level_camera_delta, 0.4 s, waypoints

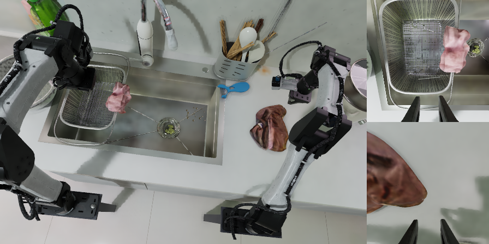R 510 760 427, 2 100 2, 30 -2 95, 29. L -254 668 387, 2 98 20, 99 0 -11, 24. Camera 819, 9 92 38, 100 -10 0

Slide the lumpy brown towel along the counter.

R496539501496495501501 L500500500500500500501
